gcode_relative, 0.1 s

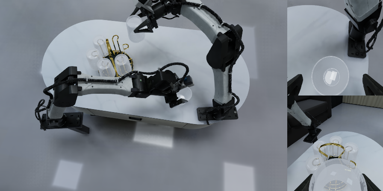R 340 0 290, -25 91 -32, 96 27 2, 69. L 78 -205 141, 10 -81 -58, -99 -12 0, 93. Camera -196 -29 854, 35 0 -94, -4 -100 -2

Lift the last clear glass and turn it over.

T1 G91 G1 X0.0 Y0.0 Z0.0 A0.0 B0.0 C0.0 S61.7
T2 G91 G1 X0.4 Y0.4 Z0.1 A0.2 B0.0 C0.0 S93.9
